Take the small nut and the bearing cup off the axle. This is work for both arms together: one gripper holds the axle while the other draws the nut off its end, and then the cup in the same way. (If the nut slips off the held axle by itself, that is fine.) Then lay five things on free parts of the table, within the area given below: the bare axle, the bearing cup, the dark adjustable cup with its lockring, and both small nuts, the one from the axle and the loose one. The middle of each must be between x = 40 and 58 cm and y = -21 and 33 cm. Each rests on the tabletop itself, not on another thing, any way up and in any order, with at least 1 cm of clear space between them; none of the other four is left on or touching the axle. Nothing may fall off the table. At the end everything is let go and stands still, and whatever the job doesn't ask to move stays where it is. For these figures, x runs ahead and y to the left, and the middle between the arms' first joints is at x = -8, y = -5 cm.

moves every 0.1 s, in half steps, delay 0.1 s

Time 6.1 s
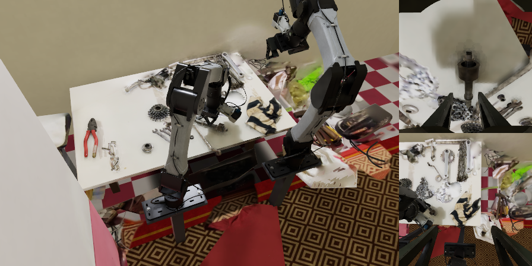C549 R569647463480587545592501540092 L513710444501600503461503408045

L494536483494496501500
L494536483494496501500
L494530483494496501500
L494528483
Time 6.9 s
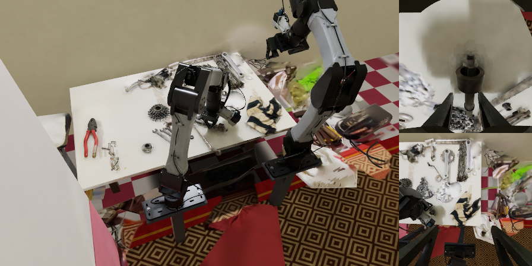C549 R569647463480587545592501540092 L513716444501600503461503408045

L494516483
L495514484
L495512484
L497508488
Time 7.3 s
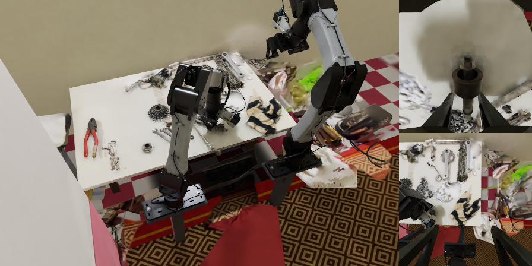C549 R569647463480587545592501540092 L512717443500600502461502408045

L499504494
hold
hold
L501500497500500500460
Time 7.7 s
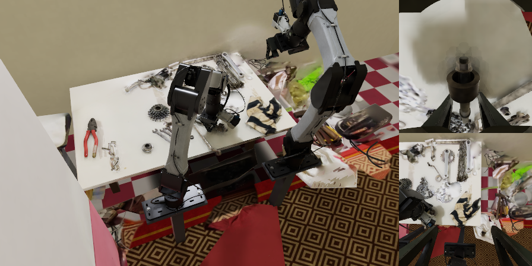C549 R569647463480587545592501540092 L512718442500600501462501408045

L501500497500500500460
L499500494498500501479
L500500496498500501486
L500500496498500501486
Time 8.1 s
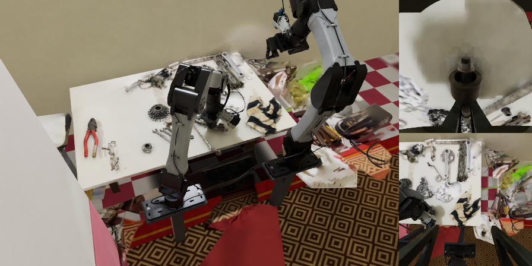C549 R569647463480587545592501540092 L512718442500600502462502408015

L500500496498500501486
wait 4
R474508504491506505460 L501470497494500487490
R451516509485514509460 L502440499488500472490
R431522514476522515474 L507412508487500459490
R424518518474530516491 L513386537496500447490
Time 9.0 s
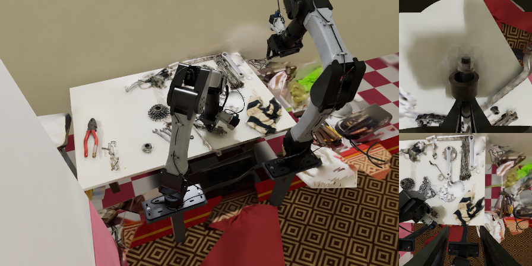C549 R564650463478589539592506538051 L511716437503599490463492407015

R447502516486528511500 L517400548507502454490
R445500517487530513500 L513406548511502453490
R438500517485532514500 L504408545509500453490
R447498516488526512500 L503420543510500459490
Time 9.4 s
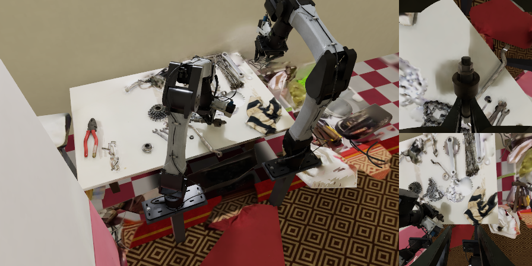C549 R553654464477593529595516526045 L510706438521596483465491407015

R442504517485526514500 L498430550522488463490
R433502517482528516500 L497440544529480466490
R441498515486522516500 L496446535526480473490
R435502512482524516500 L486442532526474473490
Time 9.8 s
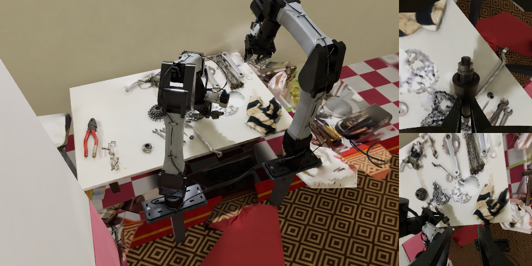C549 R544657467476595522597521513045 L508700442535593489471500404015

R426502512481526519500 L482444536526468470490
R435496512485520518500 L484450531522472475490
R430502508481522519500 L478448532521470473490
R419498509479526520500 L475448539526468470490
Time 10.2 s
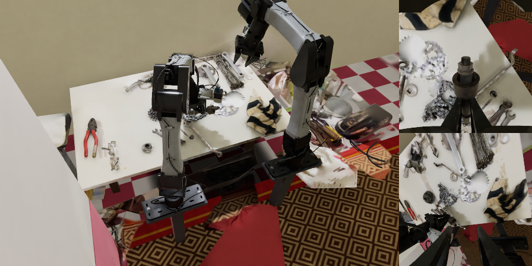C549 R534659469473595515596527500045 L505697446544590502485510402015

R430494505484520517500 L479450534522474475490
R431498502480522517500 L476448533524470474490
R428494502479526520500 L474446542529466471490
R416492500474528523500 L463442543530460468490
